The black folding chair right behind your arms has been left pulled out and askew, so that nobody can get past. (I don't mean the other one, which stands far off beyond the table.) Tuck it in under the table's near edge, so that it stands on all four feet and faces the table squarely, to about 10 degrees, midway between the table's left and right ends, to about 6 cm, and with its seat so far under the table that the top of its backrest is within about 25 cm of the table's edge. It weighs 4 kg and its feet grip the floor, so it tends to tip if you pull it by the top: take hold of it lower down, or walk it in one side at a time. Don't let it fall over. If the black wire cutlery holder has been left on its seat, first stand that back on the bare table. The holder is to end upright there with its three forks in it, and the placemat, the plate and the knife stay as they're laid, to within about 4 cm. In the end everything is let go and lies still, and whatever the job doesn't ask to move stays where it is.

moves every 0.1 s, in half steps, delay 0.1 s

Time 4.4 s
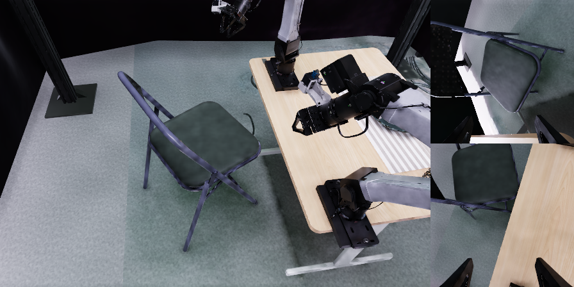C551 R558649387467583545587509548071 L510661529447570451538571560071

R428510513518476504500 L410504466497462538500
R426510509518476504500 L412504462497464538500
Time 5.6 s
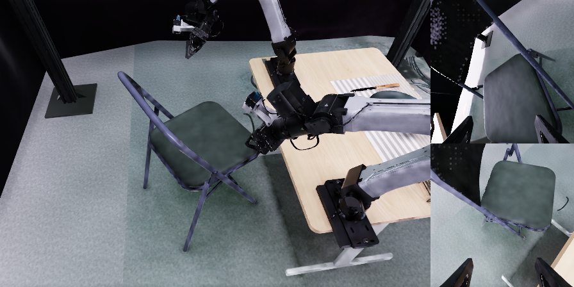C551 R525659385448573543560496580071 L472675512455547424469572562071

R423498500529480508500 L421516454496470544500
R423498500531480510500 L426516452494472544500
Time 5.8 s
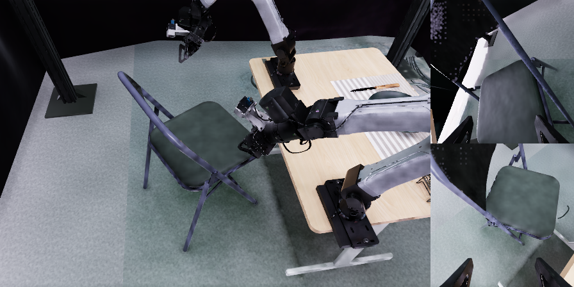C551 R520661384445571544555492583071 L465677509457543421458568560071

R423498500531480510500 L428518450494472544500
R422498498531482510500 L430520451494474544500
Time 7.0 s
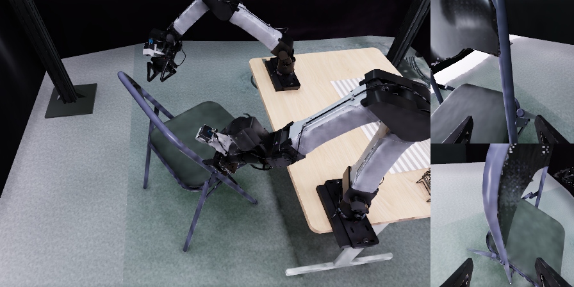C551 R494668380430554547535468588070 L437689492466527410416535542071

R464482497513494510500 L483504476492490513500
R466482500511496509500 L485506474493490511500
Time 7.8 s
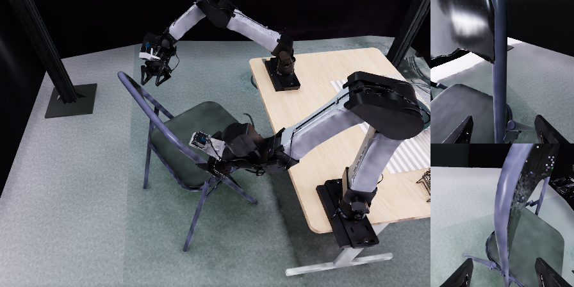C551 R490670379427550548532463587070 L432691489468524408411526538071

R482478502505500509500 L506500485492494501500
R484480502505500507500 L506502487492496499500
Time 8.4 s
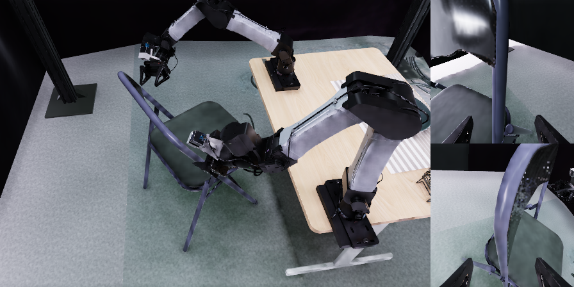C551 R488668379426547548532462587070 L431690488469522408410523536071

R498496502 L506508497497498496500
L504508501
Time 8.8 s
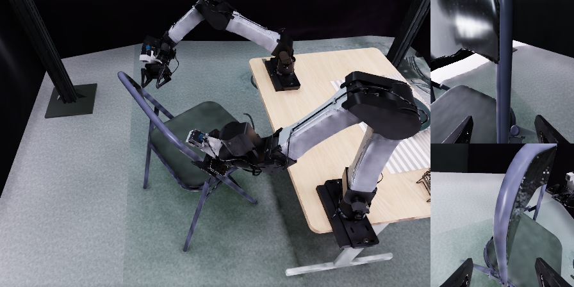C551 R487667379426546549533461586070 L432692486471520407410526534071

L494492503
L496494501
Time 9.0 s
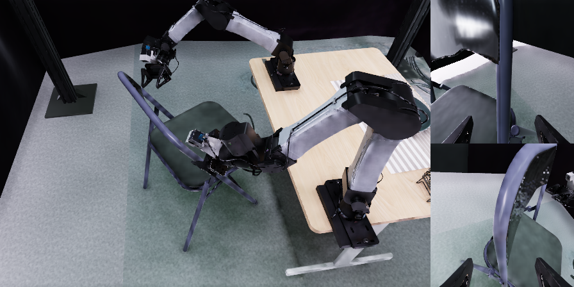C551 R487667379426546549533461586070 L432692486471520407410526534071

L498496502
hold
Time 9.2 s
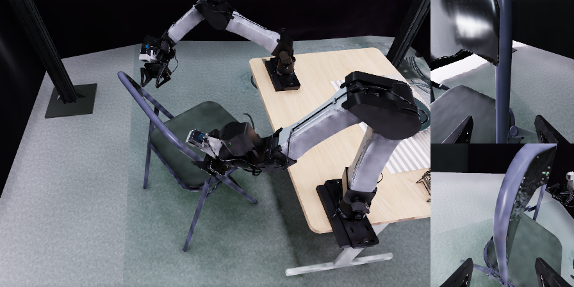C551 R487667379426546549533461586070 L432691487471520407409525534071

hold
R481510510 L493504477
R467520518 L488508456
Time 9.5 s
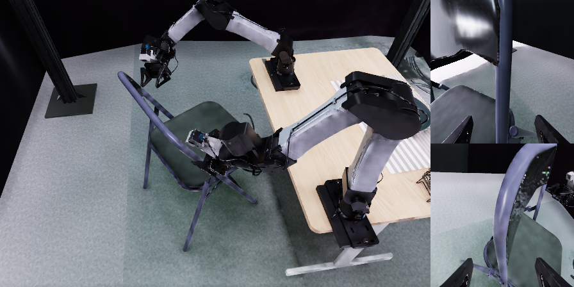C551 R487667379426546549533461586070 L432691486470520407409525534071

R459526523 L485512444
R474520515 L484502456
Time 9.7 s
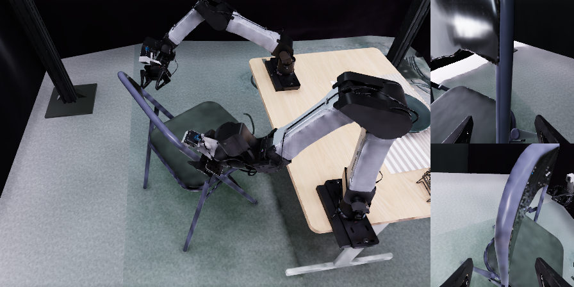C551 R483669380426546549532461586070 L432693483471520406409527533071

R480512516 L476494469
R482508518 L476494481503506504500
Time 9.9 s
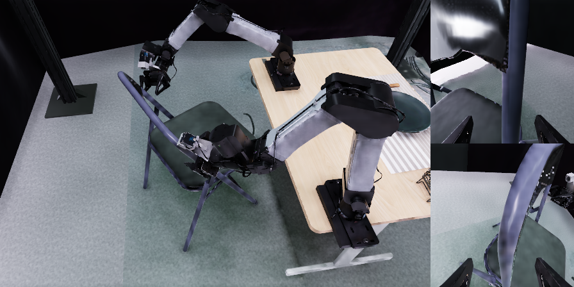C551 R481671381426546549532460586070 L432694478473519405409527531071

R480512518 L480500481504506502500
R484514516 L482502482504506501500
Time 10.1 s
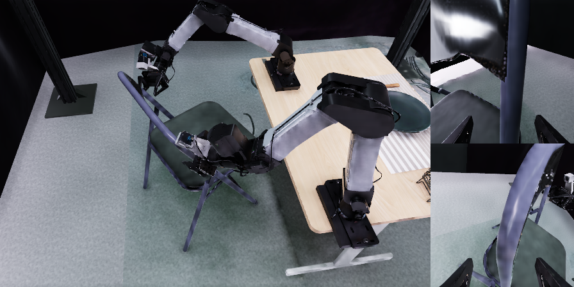C551 R480671381426545549533460586070 L431694477473518405409527531071

R488514513 L482500480506506501500
R488510513 L484504482506506501500
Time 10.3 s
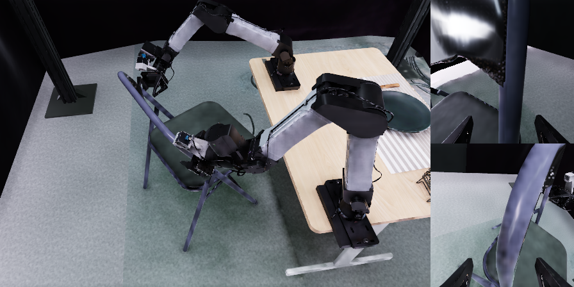C551 R478672383426545549533460586070 L430694475473518405409527531071

R488510513 L486506484506506501500
R488512513 L486506486506506501500
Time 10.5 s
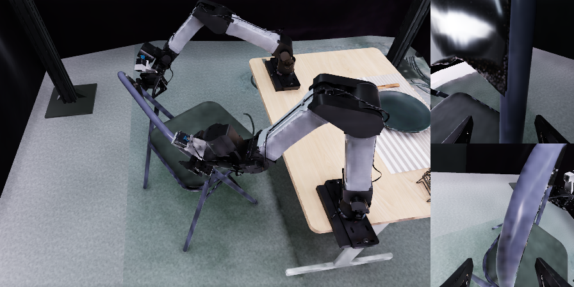C551 R477672383426545549533460586070 L429694473473518405409526531071

R493512511 L487508488506506501500
R497510510 L491510493506506499500
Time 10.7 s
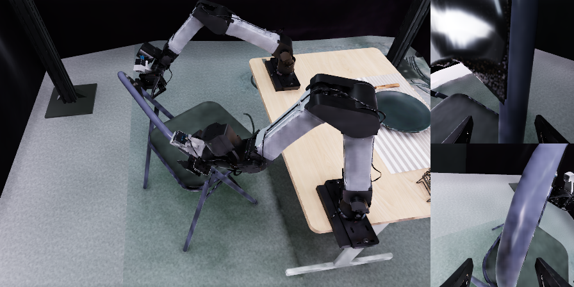C551 R476673384426545549533460586070 L429693472473518405408526531071

R499508508 L492510499504506499500
R501506506 L494512501504508499500
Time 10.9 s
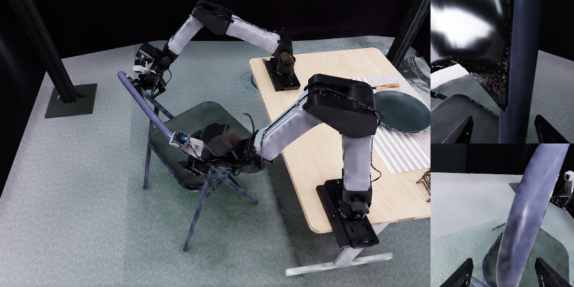C551 R475673384426545549533460586070 L428693471473518405408526531071

R501506506 L494512503504508499500
R503508504 L496512503504506499500
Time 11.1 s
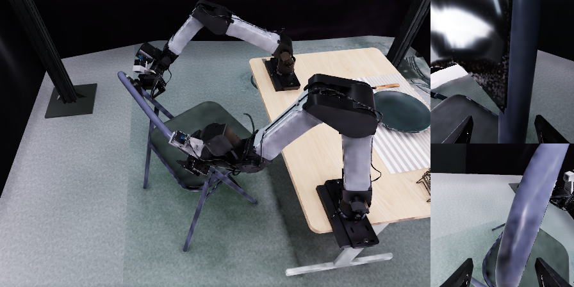C551 R475673384426545549533460586070 L428693471473518405408526531071

R503508506 L494504503504504501500
R503508504 L494500501
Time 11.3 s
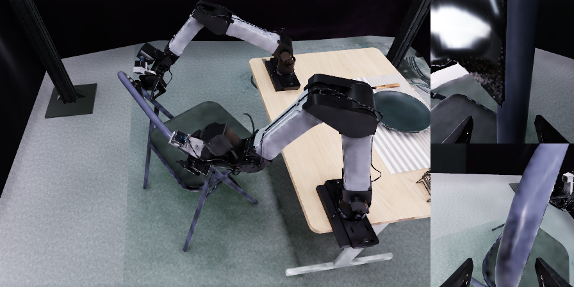C551 R475673384425545549533461586070 L428695471472519406409527533071

R502506502 L496500499
R502504498
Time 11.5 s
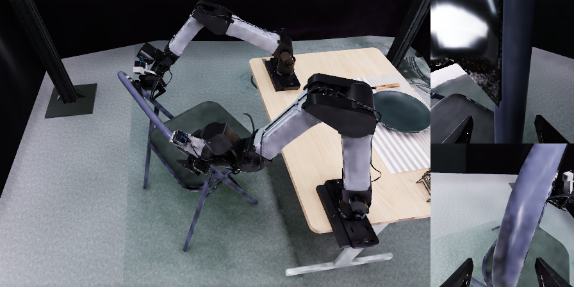C551 R475673385426545549533461586070 L428695471471520406410526534071

R500502498
hold
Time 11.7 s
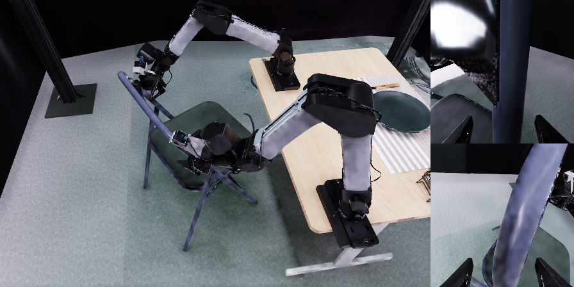C551 R475674385425545549533461586070 L428695471470520407410526534071

hold
R502502500500500500460 L500498500500500500460
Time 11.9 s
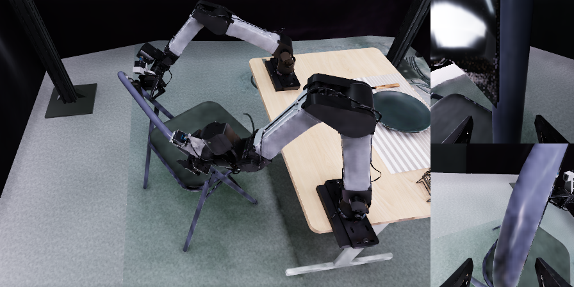C551 R475674385425545549533461586070 L428695471470520407410526534071

R502502500500500500460 L500498500500500500460
R502502500500500500460 L500498500500500500460
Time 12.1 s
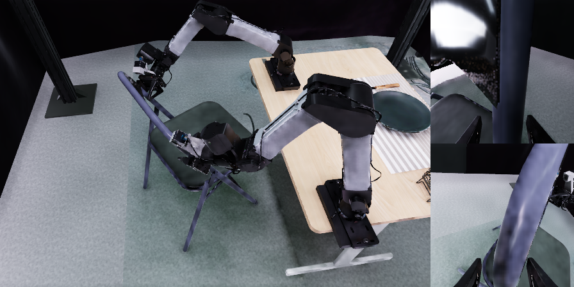C551 R475673385426545549533461586042 L428695471470520407410526534041

R499506492498496500469 L500498500500500500469
R501506492498496498469 L502498500500500500478
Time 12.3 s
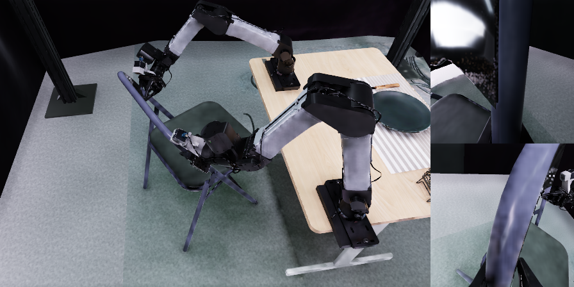C551 R476673386426545550534461586032 L427695471470520407410525535022

R501506494498498498469 L504496499500498502480
R501506494 L504496499500498502480
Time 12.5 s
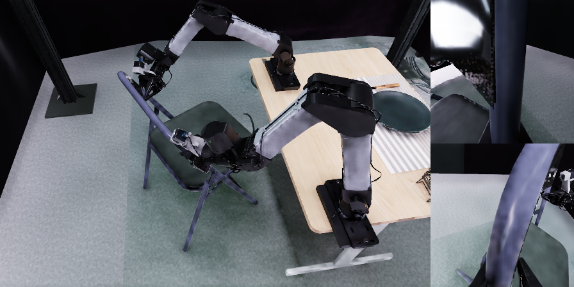C551 R476673386426545550534461586032 L427695471470521407410526535021

R501506494 L504498499500498502480
R503508494 L506500499
R503510494 L510502499500500502490
R503512492498502498490 L520504503500502502490
R505514489498506498490 L528506504500506502490
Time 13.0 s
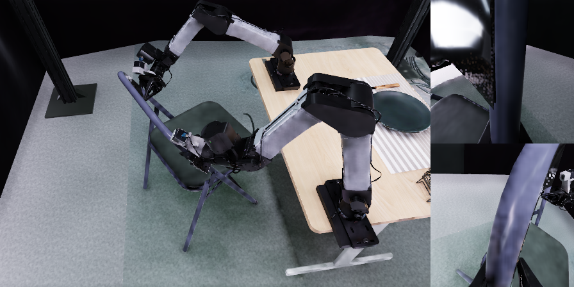C551 R476673386426545550534461585032 L427695472469521407410526536021

R506514485498508498490 L540508503500508502490
R509516481498510498490 L548508500500508502490
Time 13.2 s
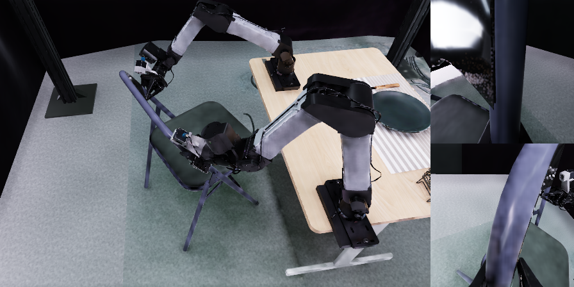C551 R476673386426544551536461585032 L429695472467521408411526537021

R509516475499512496490 L559508499500510502490
R510516471499514496490 L567508499498512502490
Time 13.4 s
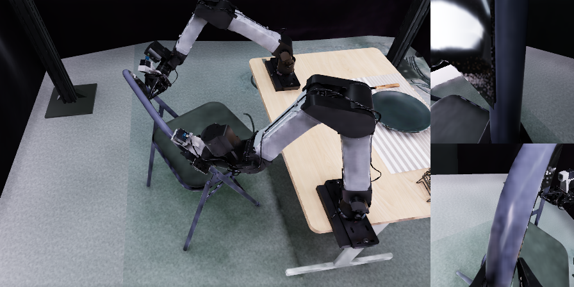C551 R476673386429543555540461583031 L433695474463521410413526542021

R510516467499516496490 L575508496498514502490
R511516465497516494490 L581506494498514502490
